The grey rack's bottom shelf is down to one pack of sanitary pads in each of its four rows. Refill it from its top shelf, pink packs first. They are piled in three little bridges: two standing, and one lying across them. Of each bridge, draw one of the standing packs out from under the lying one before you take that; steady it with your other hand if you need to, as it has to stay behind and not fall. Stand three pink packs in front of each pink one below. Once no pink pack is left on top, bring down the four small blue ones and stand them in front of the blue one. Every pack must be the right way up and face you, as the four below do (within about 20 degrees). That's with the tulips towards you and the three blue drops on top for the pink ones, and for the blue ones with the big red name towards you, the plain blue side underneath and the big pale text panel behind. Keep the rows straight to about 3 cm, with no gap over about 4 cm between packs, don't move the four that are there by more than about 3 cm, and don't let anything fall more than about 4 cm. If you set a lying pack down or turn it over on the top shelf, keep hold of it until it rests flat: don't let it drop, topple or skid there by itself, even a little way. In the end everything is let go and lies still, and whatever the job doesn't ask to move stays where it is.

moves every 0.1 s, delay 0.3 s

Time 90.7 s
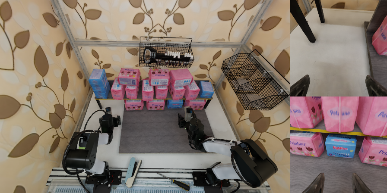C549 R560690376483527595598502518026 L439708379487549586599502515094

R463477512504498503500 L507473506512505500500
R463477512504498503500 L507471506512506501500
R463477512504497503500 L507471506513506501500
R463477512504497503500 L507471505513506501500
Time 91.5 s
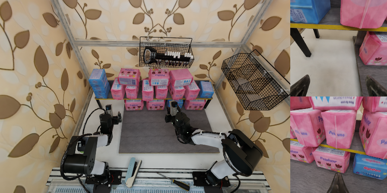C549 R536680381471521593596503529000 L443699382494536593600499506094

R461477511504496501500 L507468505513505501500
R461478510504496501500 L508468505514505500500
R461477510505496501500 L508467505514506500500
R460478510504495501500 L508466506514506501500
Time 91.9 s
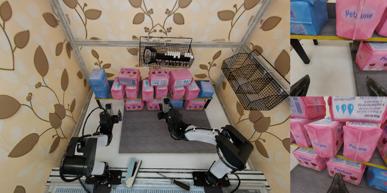C549 R521674384464517592593504536000 L444693383498528596600499503094

R459478509504495500500 L508466506514506501500
R459478509504495500500 L507465506515505501500
R458478508504494500500 L507463507515505501500
R457479508504494500500 L506464508515504501500
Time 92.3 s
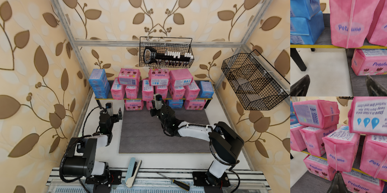C549 R509668387459513590591504541000 L447689384503522598600498498094

R457480508504493500500 L506465508514504501500
R456480508504493500500 L505466510513504501500
R456480508504493500500 L505469510512504501500
R456480508504493500500 L504472510511503501500
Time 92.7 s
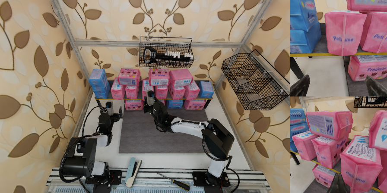C549 R498663390455510589589504545000 L448684385506515599600498494094

R457480509504493500500 L503475510510503501500
R457480510504492500500 L502477511509502501500
R458481511504492500500 L502479511509501501500
R461483512503493500500 L501481510508501501500
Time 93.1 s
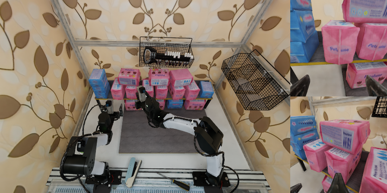C549 R484658393449506586586503551000 L450680387509509599600498491094

R466486511503494499500 L500482509507500501500
R471489509502494499500 L500482508507500501500
R481494504501496498500 L500482506507500501500
R486495506501496499500 L500484506506500501500
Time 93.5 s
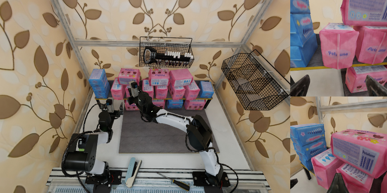C549 R472652398444502583583503556000 L450679390510507599599498490094

R489495508501497499500 L500484506506500501500
R489493510502497500500 L500484507506500501500
R491494510 L500485506506500501500
R494495508 L500485505506500501500
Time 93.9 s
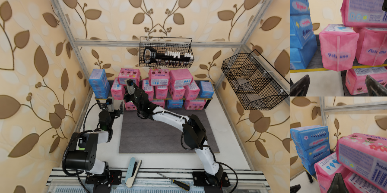C549 R467651400441502581581502559000 L450678391510506599599498490094

R497495509 L500484505506501501500
R500495511 L500484506506501501500
R501495513 L500484507506500501500
R502495512 L500487506505500501500
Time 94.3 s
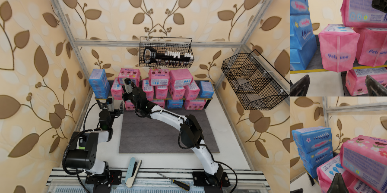C549 R463650402439502579579502561000 L451678391510507599599498490094

R501496509 L500490503504500501500
R500495505 L500490503504500501500
R499494503 L499490502504500501500
R499493503 L499490502504500501500
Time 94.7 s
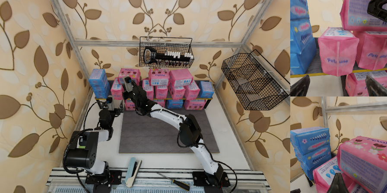C549 R464650405439502579579502561000 L451677392511505599599498489094

R499493503 L499492502503500501500
R500494502 L499494501
R500497502 L499497501
L499500500
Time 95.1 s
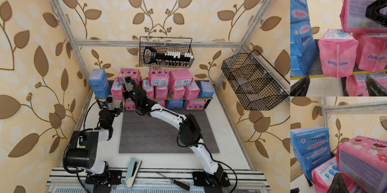C549 R464650405439502579579501561000 L451675393511503599599499489094

hold
hold
hold
hold
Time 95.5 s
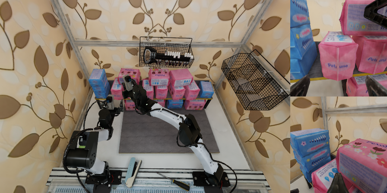C549 R463649406439501579579501561000 L451674393511501599599500489094

R501500503 L501501506500500500500
R501500506 L501502511501499499500
R502500508 L502501517
R502501508 L502500519
R502502508 L503497520
R501502506 L503497520
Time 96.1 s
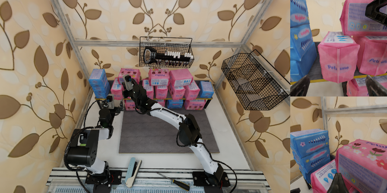C549 R464649407439500579579501561000 L451675396511502599599500489094

R500502504 L503499514
R500501503 L502501512
R499501503 L502501510
R500500503 L502502511
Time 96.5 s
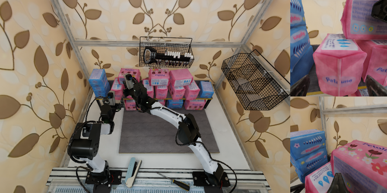C549 R464649409439500579579501561000 L451674402511500599599500489094

R500501503 L502503509
R500501502500501500500 L502503509
R500501503 L502503509
R500501503 L502504509
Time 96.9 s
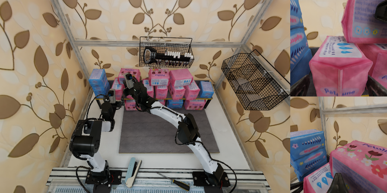C549 R464649411439501579579501561000 L451674406511499599599500489094

R501501502 L502506506
R501500502 L502507503497499500500
L501507501497499500500
L501507501497499500500
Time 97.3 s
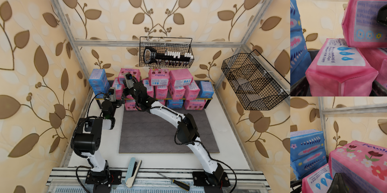C549 R464649411439500579579501561000 L451673409511498599599500489094

L501507501497499500500
L501507501497499500500
L501507501497499500500
L502506500
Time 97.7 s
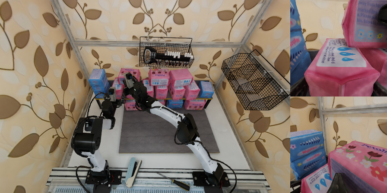C549 R464649412439500579579501561000 L451673409511498599599500489094

L502504500
L501502500
hold
L500500500500500499460
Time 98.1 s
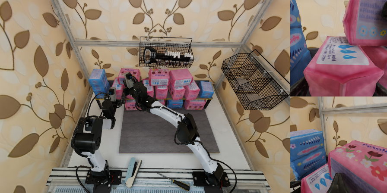C549 R464649412439501579579501561000 L451674409510500600600500490094

L500499500501500499460
L500500495501500499460
L499501491501500499460
L498501483500500499460
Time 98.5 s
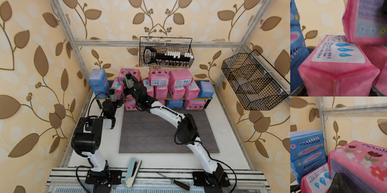C549 R464649412439500579579501561000 L452675409510501600600500490071

L498501475500500500460
L497502468
L497502465
L496502462
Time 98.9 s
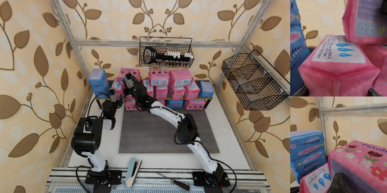C549 R464649412439501579579501561000 L451675408510501600600500490066

L496502460
L495502458
L496502460
L497501470
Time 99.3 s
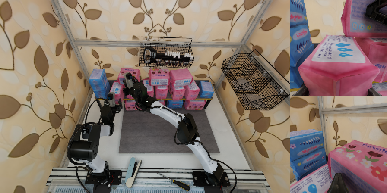C549 R464649412439500579579501561000 L451675398510501600600500490066

L498500475
L498499478
L497499478
L497499480
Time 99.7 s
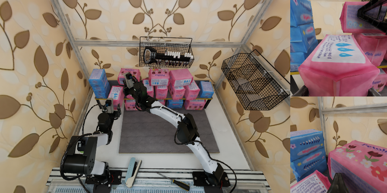C549 R464649412439500579579501561000 L450675387510501600600500490066

L497499485
L497493485
L497488483
L497489485
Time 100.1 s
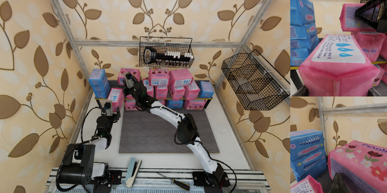C549 R464649412439500579579501561000 L450675382510502600600499490066

L497492490
L498498494
L498499495
L498496495
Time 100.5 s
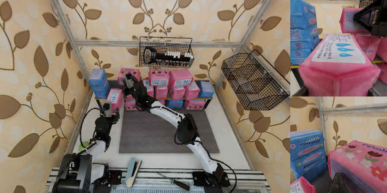C549 R464649412439501579579501561000 L450672379509502600600499491066

L498494495503501499490
L499492496504501499490
L500491498504501499490
L501492499504501499490
